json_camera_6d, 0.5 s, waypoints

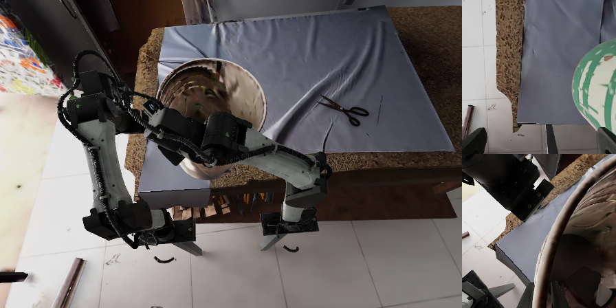R -154 -44 603, -51 -19 84, 68 -69 26, 15. L -309 -89 731, -3 1 100, 100 -6 4, 94. Camera 1539, -1 -47 -88
{"right": {"position": [-0.154, -0.044, 0.603], "rotation": [-0.528, -0.701, -0.480, 0.676, -0.689, 0.262], "gripper": 0.015}, "left": {"position": [-0.309, -0.089, 0.731], "rotation": [-0.064, -0.998, 0.010, 0.997, -0.063, 0.035], "gripper": 0.094}}

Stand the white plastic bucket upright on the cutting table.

{"right": {"position": [-0.143, -0.066, 0.598], "rotation": [-0.514, -0.674, -0.530, 0.721, -0.674, 0.159], "gripper": 0.000}, "left": {"position": [-0.309, -0.089, 0.731], "rotation": [-0.064, -0.998, 0.010, 0.997, -0.063, 0.035], "gripper": 0.094}}
